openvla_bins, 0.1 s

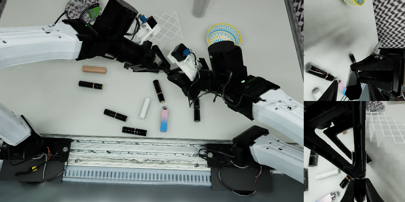R 63 -73 669, -70 -19 69, 53 -78 32, 19. L 26 -96 652, 80 29 53, 55 2 -84, 48. Camera 699, 1 -38 -92

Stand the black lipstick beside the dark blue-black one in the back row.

127 128 127 128 127 128 15 128 128 128 128 128 128 135
